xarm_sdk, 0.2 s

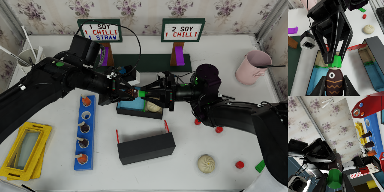R 318 -10 187, 0 100 -2, -42 -2 -91, 22. L 316 34 188, 6 -78 -62, -99 1 -10, 27. Camera 8 -9 717, 49 0 -87, 0 -100 0
right.set_servo_cartesian([317.5, -10.4, 186.6, -91.2, 24.9, -0.6])
right.set_gripper_position(227)
left.set_servo_cartesian([316.0, 33.9, 188.0, -170.8, -50.8, -97.6])
left.set_gripper_position(277)

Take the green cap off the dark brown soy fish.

right.set_servo_cartesian([316.5, -11.2, 188.7, -91.2, 24.9, -0.6])
right.set_gripper_position(142)
left.set_servo_cartesian([316.0, 33.9, 188.0, -170.6, -50.9, -97.7])
left.set_gripper_position(215)
